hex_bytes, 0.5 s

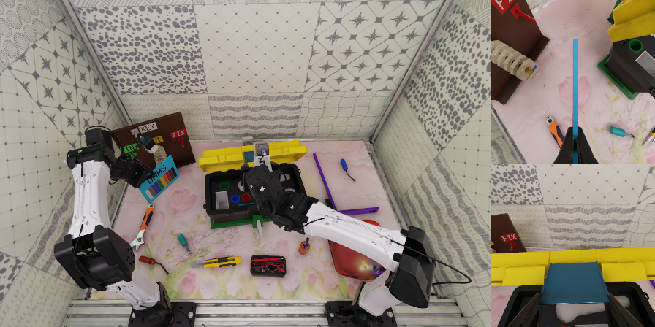R 21 582 463, -14 26 95, 99 5 13, 62. L -327 647 475, 34 82 45, 81 -1 -58, 4. Camera 895, -2 78 62, 100 2 0

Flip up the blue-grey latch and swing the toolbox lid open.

951804A287F674E7F364B800800800800800800FFF
